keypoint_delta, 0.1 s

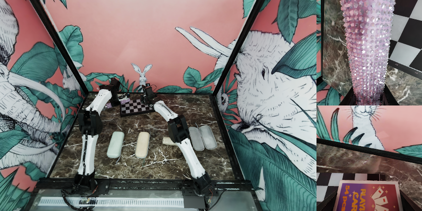R -66 790 732, -16 60 78, 98 1 20, 81. L -319 806 678, -16 93 34, 41 37 -83, 36. Camera 889, 1 77 63, 100 -1 0

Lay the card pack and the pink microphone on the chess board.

R490502507513500504489499498 L498490499491494518502502492
